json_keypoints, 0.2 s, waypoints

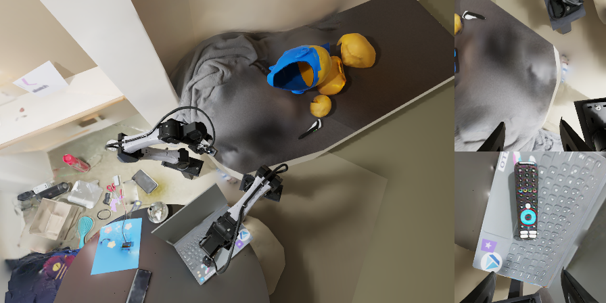R -304 -95 153, -17 7 -98, 23 97 3, 67. L 78 85 188, 27 -48 -83, -87 24 -42, 56. Camera -290 -124 1223, 33 10 -94, 30 -95 0
{"right": {"points": [-283.6, -103.5, 271.2, -314.1, -137.3, 152.0, -294.1, -52.8, 154.6]}, "left": {"points": [45.5, 142.4, 287.8, 45.1, 93.8, 171.8, 111.3, 75.4, 204.0]}}

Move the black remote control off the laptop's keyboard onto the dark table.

{"right": {"points": [-292.5, -105.7, 261.9, -322.2, -143.2, 143.5, -303.0, -58.1, 143.9]}, "left": {"points": [43.2, 142.3, 287.6, 44.0, 92.7, 172.0, 108.2, 72.4, 205.7]}}
